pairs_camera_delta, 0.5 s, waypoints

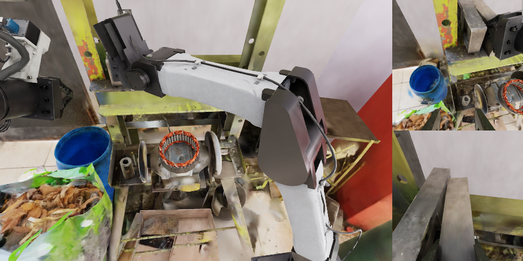R -169 -186 572, -27 -42 86, 96 -16 22, 33. L -268 -72 421, 4 -23 97, 99 10 -1, 38. Camera 1374, 7 -66 -75

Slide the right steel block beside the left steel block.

R: position x=-15 y=-3 z=-3 rotation rx=+0.4 ry=-0.1 rz=+0.7 grip=-11 | L: position x=+0 y=+0 z=+0 rotation rx=-0.1 ry=+0.0 rz=+0.0 grip=-1
